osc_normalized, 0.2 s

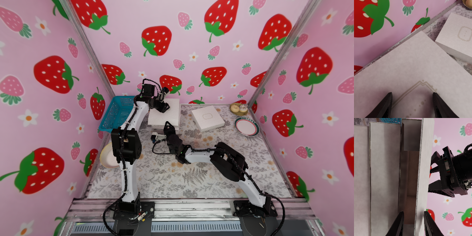R 426 145 155, 97 24 0, -1 6 100, 29. L 564 164 190, 55 -48 -68, -67 -74 -2, 56. Camera -51 89 798, 64 -1 -77, -1 -100 0

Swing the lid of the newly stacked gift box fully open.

[0.000, 0.000, 0.000, 0.000, -0.004, 0.002, 0.39, 0.000, 0.004, 0.002, -0.008, -0.002, 0.000, -0.19]
